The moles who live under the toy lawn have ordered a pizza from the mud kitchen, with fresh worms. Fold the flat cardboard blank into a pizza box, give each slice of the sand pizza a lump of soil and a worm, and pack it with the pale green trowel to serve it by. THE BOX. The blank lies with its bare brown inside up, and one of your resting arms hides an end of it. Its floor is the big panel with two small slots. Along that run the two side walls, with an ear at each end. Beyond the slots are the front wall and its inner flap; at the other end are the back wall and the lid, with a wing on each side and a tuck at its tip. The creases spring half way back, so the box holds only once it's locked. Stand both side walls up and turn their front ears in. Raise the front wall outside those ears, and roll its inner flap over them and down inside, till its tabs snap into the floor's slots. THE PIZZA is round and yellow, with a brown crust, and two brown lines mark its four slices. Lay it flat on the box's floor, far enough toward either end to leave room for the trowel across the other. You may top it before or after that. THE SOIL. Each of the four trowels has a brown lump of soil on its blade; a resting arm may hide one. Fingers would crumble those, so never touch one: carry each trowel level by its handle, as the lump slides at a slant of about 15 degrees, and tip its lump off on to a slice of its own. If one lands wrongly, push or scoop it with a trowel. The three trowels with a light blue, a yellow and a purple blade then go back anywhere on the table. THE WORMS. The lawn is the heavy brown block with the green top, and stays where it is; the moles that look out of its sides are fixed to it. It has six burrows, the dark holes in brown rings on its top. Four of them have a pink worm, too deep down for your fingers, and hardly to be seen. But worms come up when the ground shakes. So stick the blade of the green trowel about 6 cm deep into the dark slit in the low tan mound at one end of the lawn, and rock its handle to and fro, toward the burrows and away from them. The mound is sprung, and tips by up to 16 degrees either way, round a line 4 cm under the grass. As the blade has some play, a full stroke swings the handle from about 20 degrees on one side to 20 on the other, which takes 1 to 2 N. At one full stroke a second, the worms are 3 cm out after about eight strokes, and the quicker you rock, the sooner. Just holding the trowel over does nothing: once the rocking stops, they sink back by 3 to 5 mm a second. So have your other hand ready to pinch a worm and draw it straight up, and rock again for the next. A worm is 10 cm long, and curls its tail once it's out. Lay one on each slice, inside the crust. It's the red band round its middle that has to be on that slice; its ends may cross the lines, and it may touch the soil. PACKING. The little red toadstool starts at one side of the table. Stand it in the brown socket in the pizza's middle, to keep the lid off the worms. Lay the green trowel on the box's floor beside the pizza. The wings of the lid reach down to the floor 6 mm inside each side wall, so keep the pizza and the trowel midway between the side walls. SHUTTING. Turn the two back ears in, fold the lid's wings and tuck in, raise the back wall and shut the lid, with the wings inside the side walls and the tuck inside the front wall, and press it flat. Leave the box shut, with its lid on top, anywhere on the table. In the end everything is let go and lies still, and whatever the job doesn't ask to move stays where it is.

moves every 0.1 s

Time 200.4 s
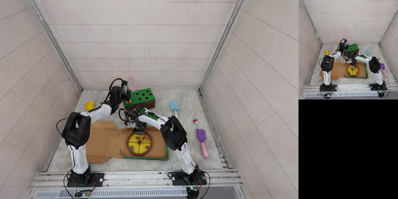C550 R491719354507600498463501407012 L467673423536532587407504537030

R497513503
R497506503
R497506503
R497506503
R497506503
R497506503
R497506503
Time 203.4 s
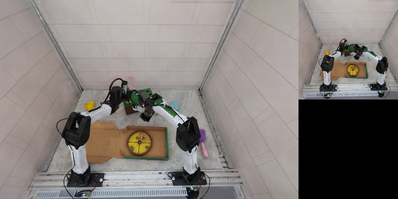C550 R499695373481597516446503416033 L467673423536532587407504537030

R504457563519516532500
R502455569522515533500
R500453574525514534500
R499451579528513534500
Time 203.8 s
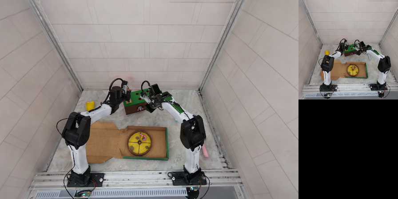C550 R502690395462585537432501427033 L467673423536532587407504537030

R494458582530512533500
R489467583530511531500
R487487564523507524500 L526500495507510516500
R489501543517504518500 L551500490514520532500
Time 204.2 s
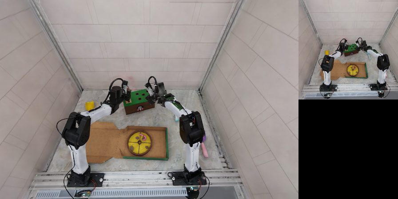C550 R501688418450564558424500435033 L469671423537531587408497540030

R493494522512502513500 L547501491512519529500
R495480513510501510500 L535509492507513521500
R496471510509500508500 L488523502493497496500
R497473507507500506500 L456528509483485475500
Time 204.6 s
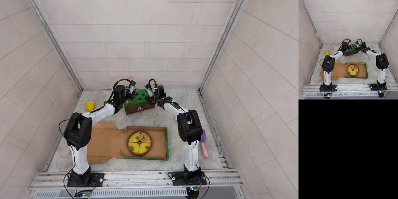C550 R500691421447558562424499436033 L476666421541527587414481547030

R499477504505500505500 L435529510478476459500
R499479503504501505500 L424526508477471451500
R500479503503501505500 L449516502484479462500
R500480503503501505500 L476509498490488475500
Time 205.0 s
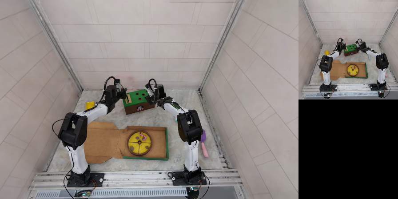C550 R499690422447557563423499436033 L457670425532529590406523526030

R500480502503500504500 L513509496499502503500
R500480502503500504500 L540510492506514525500
R500480502503500504500 L563510488513523542500
R500480502503500504500 L579511485517530552500
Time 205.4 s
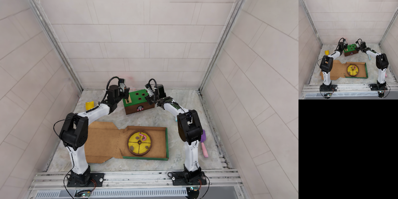C550 R499690422446557563424499436033 L468666422538526589408504538030

R500480502503500504500 L558520490512522541500
R500480502503500504500 L529531495504512528500
R500481503503501504500 L483535503491496500500
R501481503503501503500 L454534509482485477500
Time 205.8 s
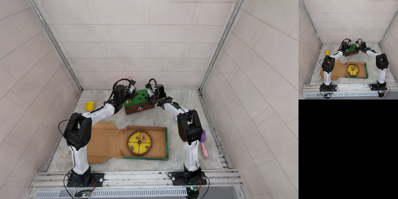C550 R499690422446556562424497435033 L477664421542526587413482547030

R501482503504501502500 L434535510476476461500
R501482503504500502500 L423530509475472451500
R501483503504500502500 L449518502483479462500
R501483502504500502500 L475510497490488476500
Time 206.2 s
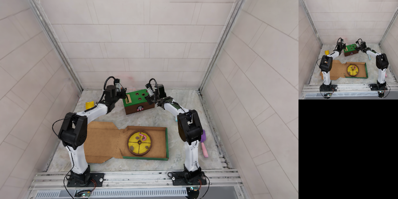C550 R499690422445556562424497435033 L456670425532529590406524526030

R500483502504501502500 L514510495499503504500
R500483502504501501500 L541511492506514525500
R500484502503501501500 L563511488513523542500
R501484501503501501500 L579512485517529552500
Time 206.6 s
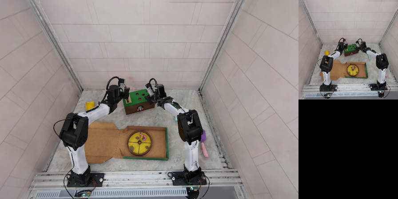C550 R499689422445555562424497435033 L468666422538526589408504538030

R501484501503501501500 L557520489512522541500
R500484501503501501500 L529530495504512528500
R500484501503501501500 L483534503491496500500
R501484501503501501500 L455533509482484477500
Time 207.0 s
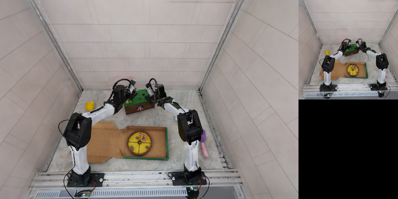C550 R499689422445555562424497436033 L477665421542526587413482547030

R501484502503501501500 L434533511477476460500
R500484501503500501500 L423530509475472451500
R500484501503500501500 L448519502482479462500
R501484501503501501500 L475510498490488476500
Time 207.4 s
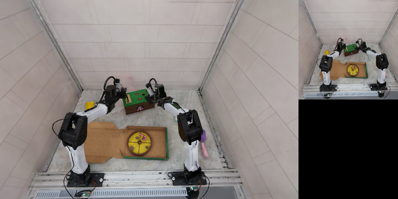C550 R499689422445555562424497436033 L456669425532528590406524526030

R500484502503501501500 L514510494499503504500
R500484501503500501500 L541513491505514526500
R501484501503501501500 L563513487512523542500
R500484501503501501500 L579514485517529552500
